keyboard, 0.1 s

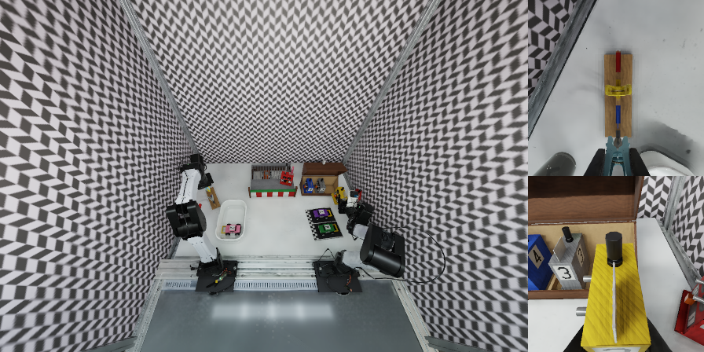R 466 784 455, 0 34 94, 100 0 -1, 34. L -355 717 514, -16 94 30, 88 0 47, 18. Camera 896, -1 77 63, 100 1 0

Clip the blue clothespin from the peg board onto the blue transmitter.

R> w6 x34 L> x6
